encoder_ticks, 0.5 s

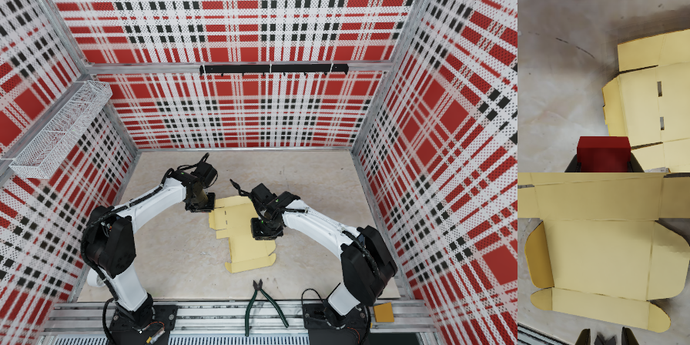R joints 41 91 68 -55 -11 33, 224 -69 108, 4 29 -96, 15 -95 -28, 24. L joints -28 104 82 -56 -6 -27, 346 142 97, 23 -1 -97, -1 -100 1, 30. Camera -120 -68 875, 64 0 -77, -1 -100 -1
2511,3081,2821,1427,1923,2428,24,1732,3227,2977,1412,1983,1742,30

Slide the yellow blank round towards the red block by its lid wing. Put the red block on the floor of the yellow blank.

2253,3262,3004,1432,1792,2171,24,1602,3361,3142,1372,1942,1599,0
